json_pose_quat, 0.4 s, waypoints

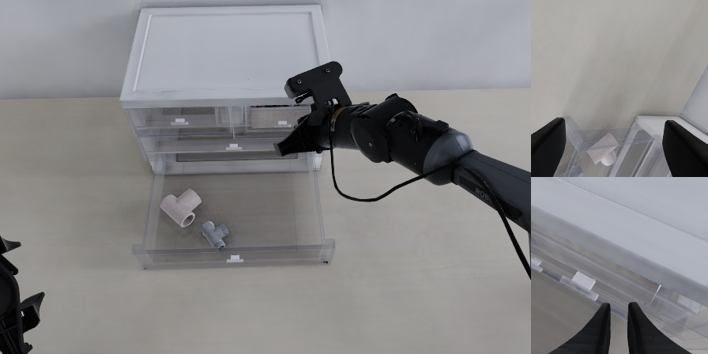R 456 -44 184, 62 32 -71, 47 -88 1, 10. L 208 348 190, 60 9 -79, 72 36 59, 67. Camera 12 32 697, 56 -1 -83, -2 -100 0
{"right": {"position": [0.456, -0.044, 0.184], "rotation": [0.085, -0.898, -0.225, -0.369], "gripper": 0.010}, "left": {"position": [0.208, 0.348, 0.190], "rotation": [0.240, 0.522, 0.790, 0.214], "gripper": 0.067}}

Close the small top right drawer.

{"right": {"position": [0.465, -0.043, 0.182], "rotation": [0.087, -0.894, -0.223, -0.378], "gripper": 0.011}, "left": {"rotation": [0.239, 0.523, 0.790, 0.214]}}
